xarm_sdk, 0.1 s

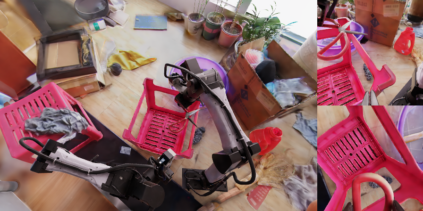R 315 -84 356, 20 14 -97, 70 -71 5, 45. L 73 -47 356, 69 -65 -32, -66 -75 9, 0. Camera -25 16 1001, 43 1 -90, 7 -100 2
right.set_servo_cartesian([315.1, -83.9, 355.6, 177.2, -13.9, 45.5])
right.set_gripper_position(413)
left.set_servo_cartesian([72.5, -47.1, 355.9, 163.7, -70.7, -26.0])
left.set_gripper_position(0)

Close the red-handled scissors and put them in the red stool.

right.set_servo_cartesian([301.7, -65.1, 343.4, 180.4, -13.9, 50.2])
right.set_gripper_position(0)
left.set_servo_cartesian([82.0, -48.3, 341.7, 179.5, -73.1, -39.1])
